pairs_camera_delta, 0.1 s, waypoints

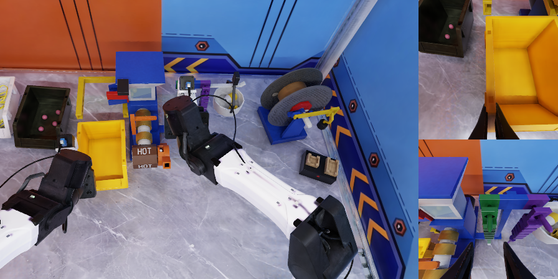R -68 -75 789, -19 -50 85, 98 -5 19, 42. L -323 86 775, -19 -20 96, 98 -7 18, 11. Camera 847, 14 -50 -85

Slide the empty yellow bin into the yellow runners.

R: position x=+0 y=+0 z=+0 rotation rx=+0.0 ry=-0.1 rz=+0.5 grip=+1 | L: position x=-1 y=-6 z=+2 rotation rx=-0.2 ry=+0.3 rz=+0.6 grip=-11
